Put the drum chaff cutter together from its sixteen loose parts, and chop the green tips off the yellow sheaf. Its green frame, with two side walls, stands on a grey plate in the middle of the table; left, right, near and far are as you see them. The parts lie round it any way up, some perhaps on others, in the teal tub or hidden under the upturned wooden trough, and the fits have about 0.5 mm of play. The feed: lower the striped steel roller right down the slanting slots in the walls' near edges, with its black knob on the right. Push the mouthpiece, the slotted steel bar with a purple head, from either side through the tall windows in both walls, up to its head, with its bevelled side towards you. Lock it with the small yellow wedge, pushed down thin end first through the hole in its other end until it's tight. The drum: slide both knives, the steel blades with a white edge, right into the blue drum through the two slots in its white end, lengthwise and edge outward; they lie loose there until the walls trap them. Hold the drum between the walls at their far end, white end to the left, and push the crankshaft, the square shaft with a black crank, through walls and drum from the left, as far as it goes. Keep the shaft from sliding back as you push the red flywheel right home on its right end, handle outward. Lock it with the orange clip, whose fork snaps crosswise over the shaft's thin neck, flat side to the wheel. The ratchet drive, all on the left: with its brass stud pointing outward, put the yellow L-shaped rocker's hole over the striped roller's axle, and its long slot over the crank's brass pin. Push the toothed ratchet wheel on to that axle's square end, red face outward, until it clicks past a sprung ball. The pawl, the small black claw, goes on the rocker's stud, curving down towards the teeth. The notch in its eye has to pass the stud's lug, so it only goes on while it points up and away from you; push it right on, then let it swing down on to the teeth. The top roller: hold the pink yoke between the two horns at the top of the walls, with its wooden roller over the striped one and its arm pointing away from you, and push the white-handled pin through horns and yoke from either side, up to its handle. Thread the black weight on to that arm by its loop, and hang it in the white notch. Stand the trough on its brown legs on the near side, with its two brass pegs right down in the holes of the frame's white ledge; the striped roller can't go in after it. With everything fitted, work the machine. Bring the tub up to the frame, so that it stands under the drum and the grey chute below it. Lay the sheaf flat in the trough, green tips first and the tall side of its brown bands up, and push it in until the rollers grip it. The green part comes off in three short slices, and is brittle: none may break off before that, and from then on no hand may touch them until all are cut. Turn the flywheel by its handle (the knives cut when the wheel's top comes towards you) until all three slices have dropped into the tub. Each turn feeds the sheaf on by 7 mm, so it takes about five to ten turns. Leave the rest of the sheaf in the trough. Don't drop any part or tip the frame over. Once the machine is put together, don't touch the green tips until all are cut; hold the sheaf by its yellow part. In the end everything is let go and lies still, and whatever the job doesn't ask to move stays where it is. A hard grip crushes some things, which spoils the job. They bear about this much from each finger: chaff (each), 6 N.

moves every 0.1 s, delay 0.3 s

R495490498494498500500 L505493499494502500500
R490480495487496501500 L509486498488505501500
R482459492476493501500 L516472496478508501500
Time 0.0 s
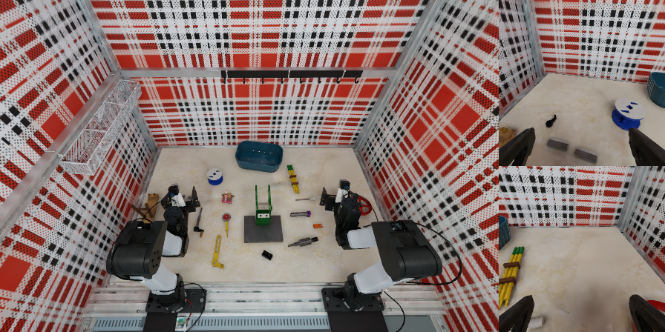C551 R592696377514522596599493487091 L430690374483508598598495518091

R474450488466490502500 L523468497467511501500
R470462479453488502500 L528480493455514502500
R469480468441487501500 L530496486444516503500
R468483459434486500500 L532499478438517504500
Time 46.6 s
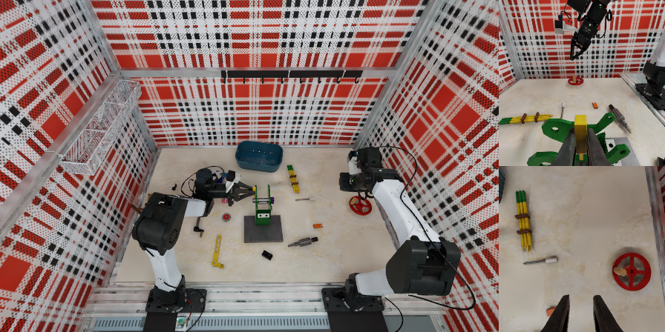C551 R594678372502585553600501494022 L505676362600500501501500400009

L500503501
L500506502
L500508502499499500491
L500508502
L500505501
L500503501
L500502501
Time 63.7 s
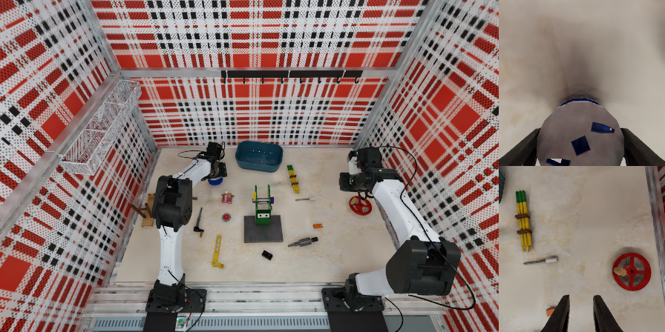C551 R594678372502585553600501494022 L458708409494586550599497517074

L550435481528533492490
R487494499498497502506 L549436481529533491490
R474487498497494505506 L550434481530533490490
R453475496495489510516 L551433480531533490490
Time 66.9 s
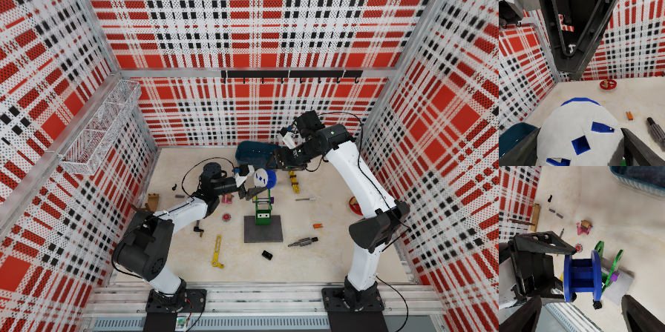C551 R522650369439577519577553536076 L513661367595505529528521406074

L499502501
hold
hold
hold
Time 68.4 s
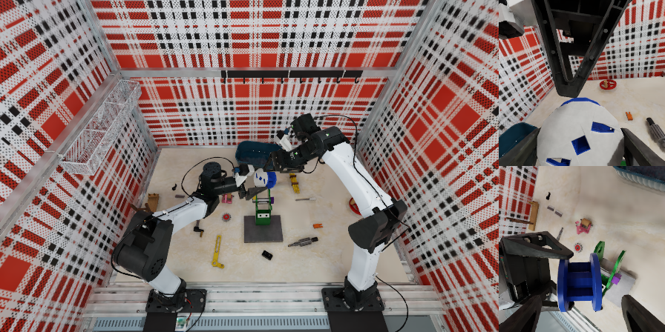C551 R519655369439577517577553535076 L513661367595506529528521406074

R495503502503501502500
R495501502503501502500
R495499502503501502500
R498496502503501501500
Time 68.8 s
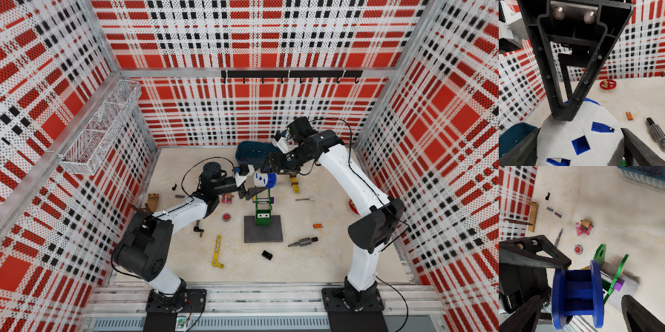C551 R517658370438577517577554534076 L513661367595506529528521406074

R500496501
R502497500
R502497500
R502496500
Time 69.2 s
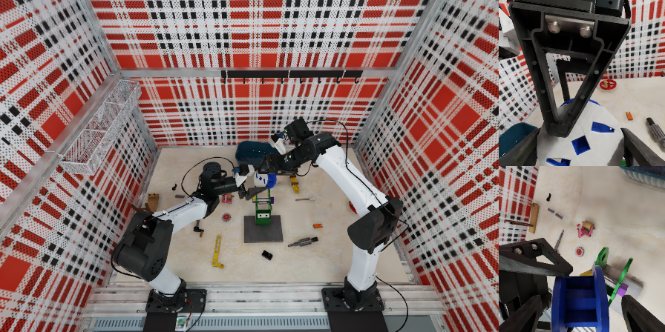C551 R516659371438576517576555535076 L513661367595505529528521406074

R502497500
R502496499
R502496499
R502496499
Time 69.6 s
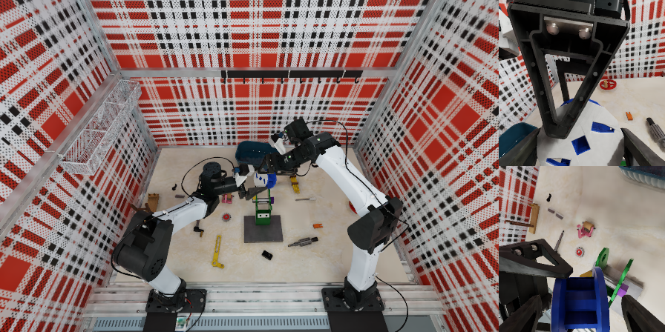C551 R516659371438576517576555535076 L513661367595506529528521406074

R501497500
hold
hold
hold
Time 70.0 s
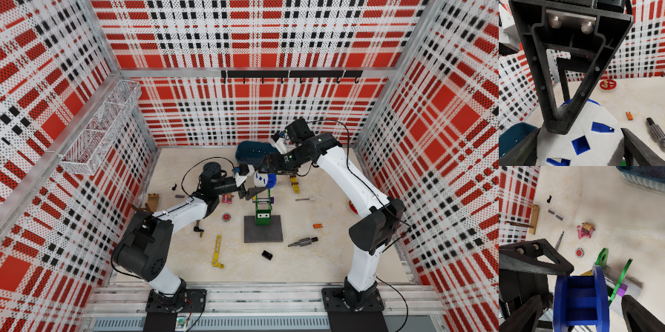C551 R516658371438576519576554535076 L513661367595505529528521406074

R500501500500500500460
R500501500500500500460
R500501500500500500476
R500501500500500500489
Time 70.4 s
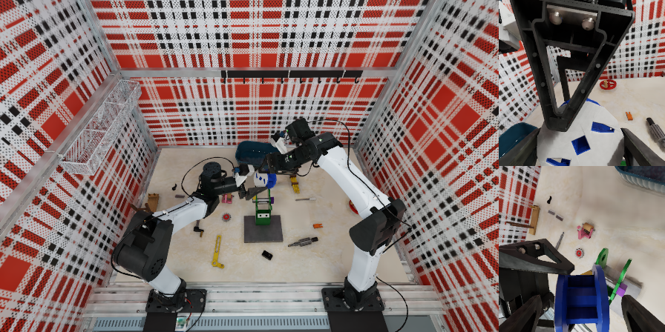C551 R516658371438576519576554535059 L513661367595505529528521406074

R500501500500500500489
R500501500500500500489
hold
hold
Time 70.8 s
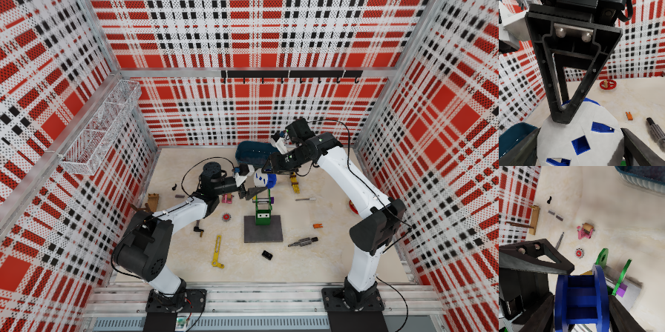C551 R516658371438576519576554535046 L513661367595506529528521406074

hold
hold
L500500500500500499517
L501500500500500499517
L501500500500500500514
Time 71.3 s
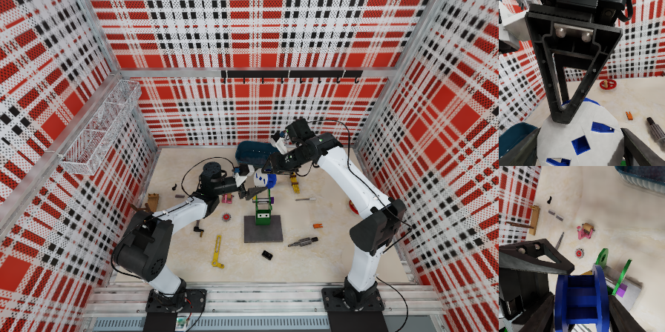C551 R516658371438576520576554536046 L513661367595506529528521406074

L500502500
R499498501 L500503500
R499498501 L500504500
R499498500 L490504497
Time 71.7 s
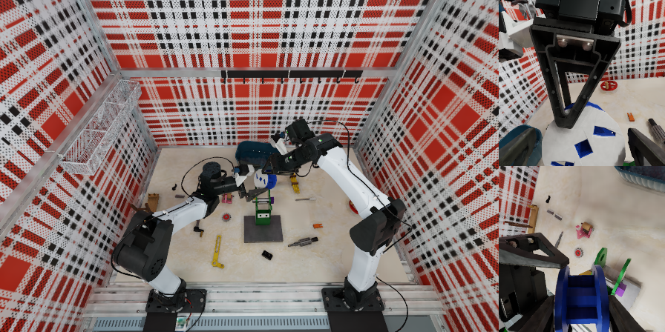C551 R516658371438576519577554535046 L513660367595504530528522407090

R499498500 L482503496498499500500
R499498500 L477503493
R499498501 L481506492497499501500
R499498501 L485509491496501501500
R499498500 L488511491496501501500
R499498500 L487513492496501501500
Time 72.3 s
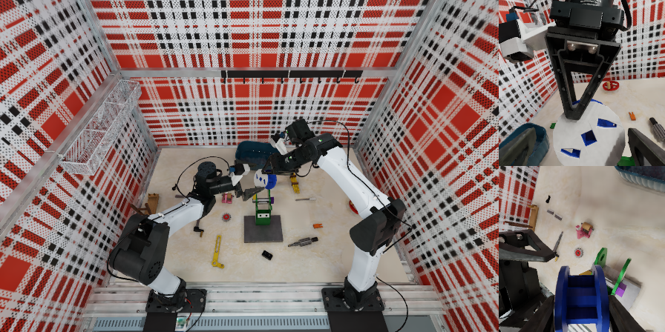C551 R516658371438576519577554535047 L508658366595503531530524408090

R500498501 L487512492496501502500
R500498501 L488510492496501501500
L488510492496501501500
L489512492496501502500
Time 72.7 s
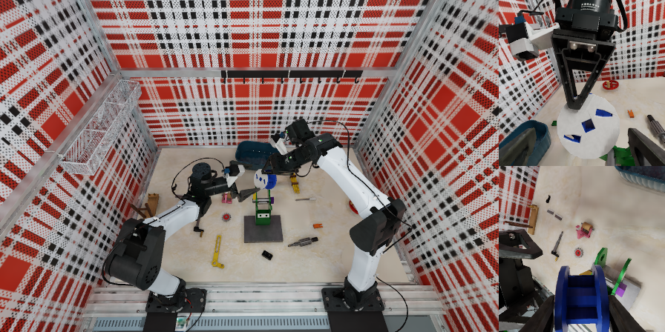C551 R516658371438576519577554535047 L505658365595503531530523407090

L491513493496501502500
L494512494496501502500
L496513494497501501500
L497513495497501501500
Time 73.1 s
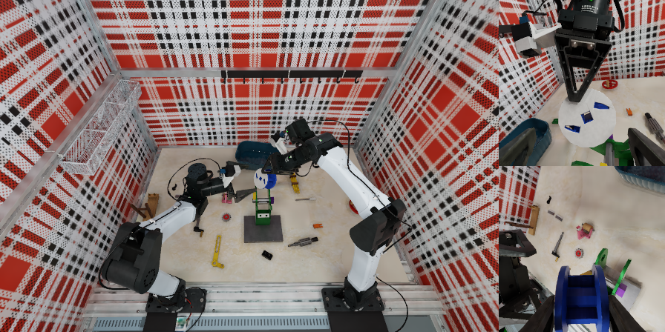C551 R516658371438576520577554535047 L502657365595503531530522407090

L497512496497501501500
L497510497
L498508497
L499506498
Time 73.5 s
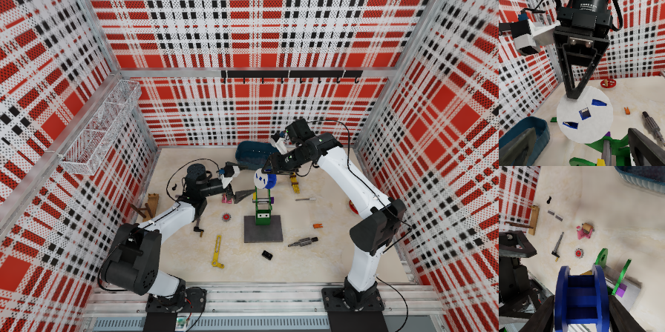C551 R516658371438576520577554535047 L502659364595504530529521407090

L500503499
hold
hold
hold
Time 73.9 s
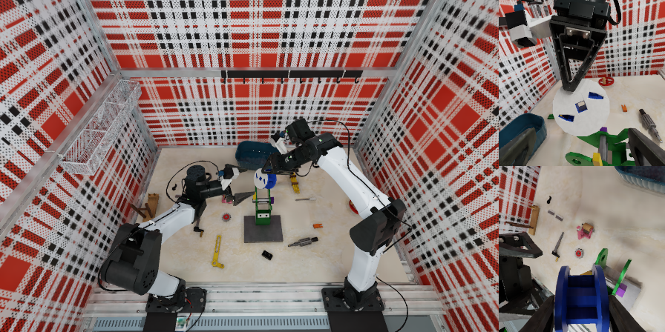C551 R516658371438576520576554536047 L501661363595505530528520406090

R501501497497498505490 L488506504499500507500
R502501495494497510490 L477512508497500513500
R502502489489493518490 L457523514494501524489
R504503484486491525490 L444529517493503532489
R502498478485489531490 L436541514489505539486
R499491475486487535490 L431560508482507543492
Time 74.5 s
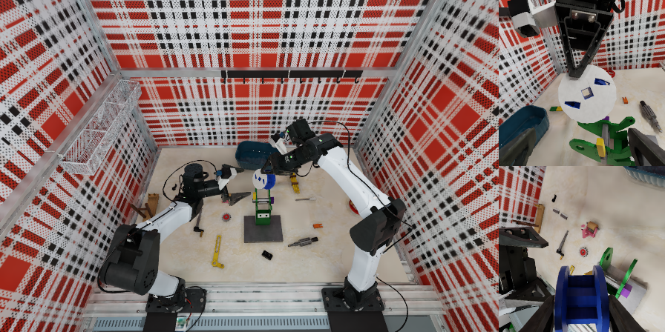C551 R516659370432572514572561534047 L494663367594515532529522407086

R496485474487487537490 L423572505478507548488
R496483474487486538490 L415572502477507551492
R497484476489488534490 L411568499477508553488
R499483479491490529490 L414564493477509551492
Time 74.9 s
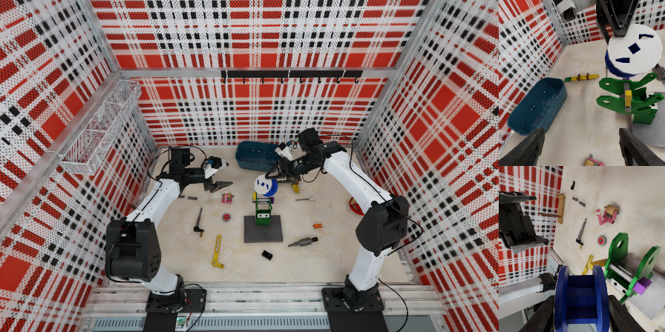C551 R518663366414552497549584523047 L477669377584543533523527407069

R500482485495493520490 L423559487476509548488
R501482489498495514490 L425553490478508546492
R501484492500497509490 L422549496479506546493
R502489492500498506490 L419547500480505545500
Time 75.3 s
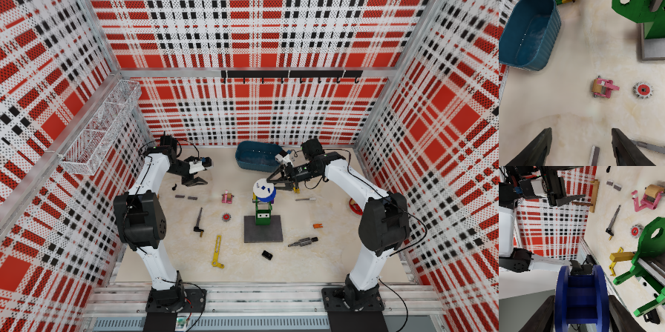C551 R517663361405526485524596515047 L450686385553582523508522403055

R503492492499499504490 L433549499483504537500
R504494492499499502490 L448552497486503529500
R503495494 L469546492489502519500
R502498496 L483540493492502511500
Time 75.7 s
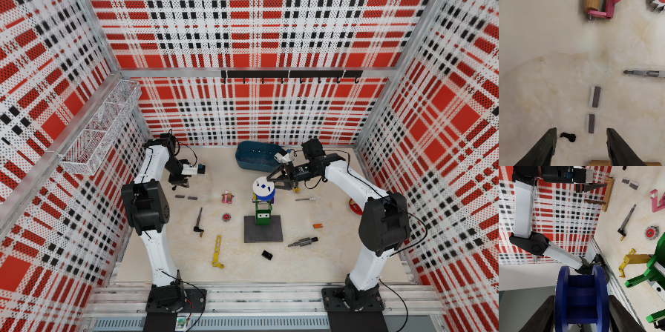C551 R517660361404521483518597517047 L429700389515598510498511401048

R501500497 L491528494494501506500
R501501498 L496518495495501503500
R501502499 L498512495495500502500
L499511493495500501500
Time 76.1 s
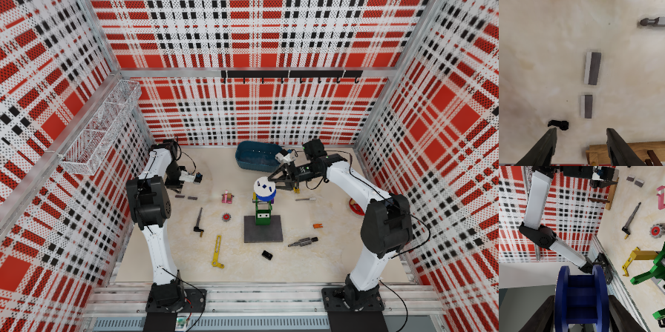C551 R517658359403519482516597516047 L421710389501600505495505400048

L500511491494500501500
L500512491494500501500
L500511491494500500500
L501508492495500500500
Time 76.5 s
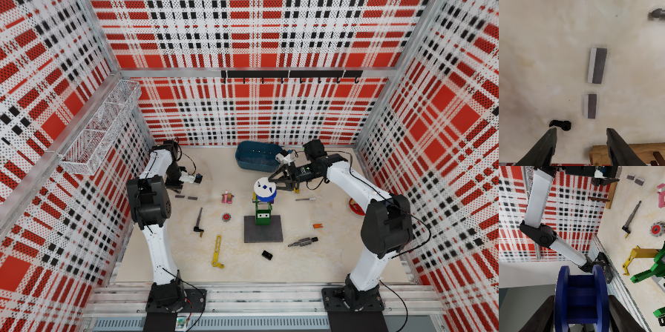C551 R517659359404519482516597516047 L421711389500600506495506400048

L502504493496500500500
L501500495
L502499497
hold
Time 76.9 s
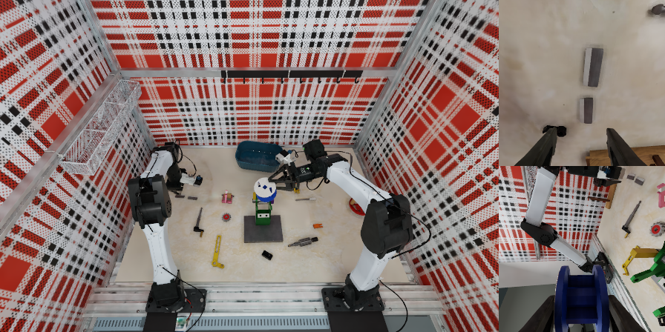C551 R518659359404519482516597516047 L420714388499600502495502400048

hold
hold
hold
hold
